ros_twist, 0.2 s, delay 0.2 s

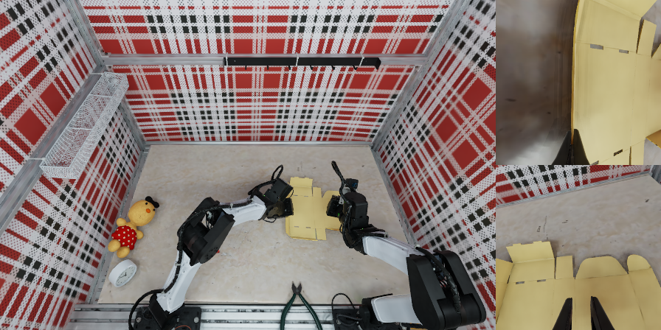R 382 -270 109, 86 -4 -52, -13 -98 -14, 18. L 372 -92 28, 32 -48 -82, -8 -87 48, 2. Camera -96 57 911, 62 1 -78, 1 -100 0

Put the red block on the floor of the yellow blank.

right_twist: {linear: {x: -0.016, y: 0.066, z: 0.002}, angular: {x: 0.32, y: 0.29, z: -0.01}}
right_gripper: {position: 0.018}
left_twist: {linear: {x: -0.073, y: 0.065, z: 0.003}, angular: {x: 0.29, y: 0.06, z: 0.59}}
left_gripper: {position: 0.000}
